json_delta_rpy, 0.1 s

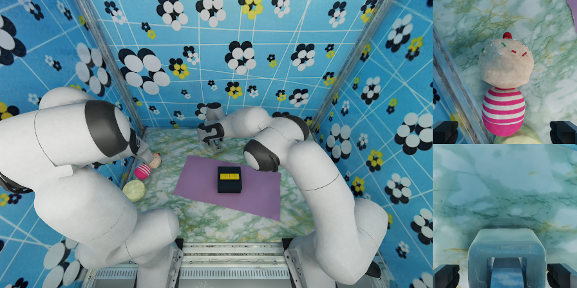R 602 84 29, -1 0 -100, 38 -92 -1, 77. L 398 466 139, 0 0 -100, -47 -88 0, 78. Camera -114 66 881, 63 1 -77, 0 -100 -1

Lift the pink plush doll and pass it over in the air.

{"right": {"position": {"x": -0.1, "y": -0.3, "z": 7.5}, "grip": 1.00}, "left": {"position": {"x": 0.0, "y": 0.8, "z": -7.9}}}
